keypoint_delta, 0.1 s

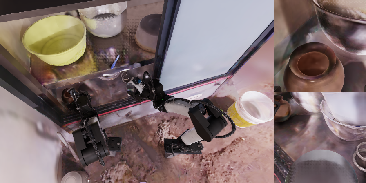R -25 764 451, -82 34 45, 48 0 88, 48. L -359 803 417, -68 27 68, 71 1 71, 90. Camera 909, 2 87 49, 100 -2 0

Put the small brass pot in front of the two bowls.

R502499496503495506491495488 L490492506488478501491485486
